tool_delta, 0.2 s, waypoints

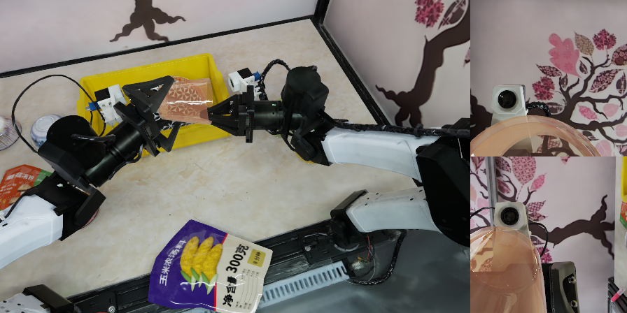R -53 480 367, -100 1 1, 1 100 -3, 4. L -115 438 366, 64 -2 77, -3 -100 -1, 91. Camera 711, 0 87 50, 100 0 0

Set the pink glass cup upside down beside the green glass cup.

R500496500501500498496 L498499500500500500501
